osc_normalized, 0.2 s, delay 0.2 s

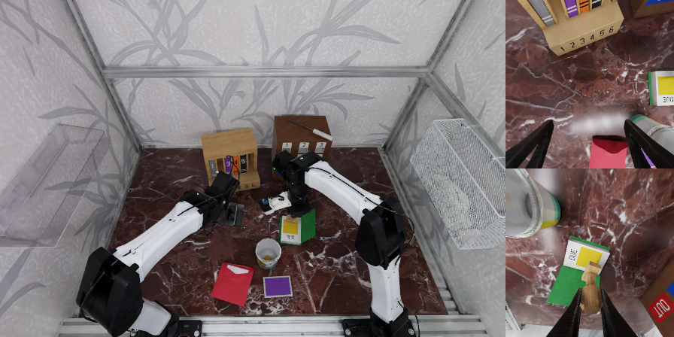R 333 -81 118, 1 0 -100, 98 19 1, 26. L 313 149 143, 44 -7 -89, -17 -99 0, 93. Camera -119 59 889, 64 0 -77, -1 -100 0

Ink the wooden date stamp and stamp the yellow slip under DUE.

[-0.169, -0.015, -0.012, -0.008, -0.004, -0.109, 1.00, 0.000, 0.000, 0.000, 0.000, 0.000, 0.000, -0.99]
